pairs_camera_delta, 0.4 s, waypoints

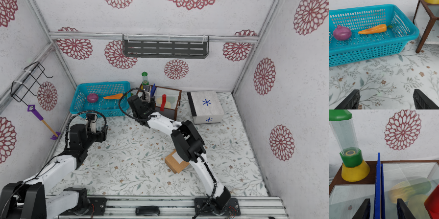R -81 -71 974, 24 -55 80, 97 19 -16, 34. L -340 90 881, 12 -41 90, 99 12 -7, 69. Camera 881, 2 -64 -77

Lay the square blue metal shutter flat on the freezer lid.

R: position x=-6 y=-3 z=+0 rotation rx=+0.3 ry=-1.2 rz=-0.3 grip=-1 | L: position x=+0 y=+0 z=+1 rotation rx=-0.3 ry=+0.0 rz=+0.1 grip=+1
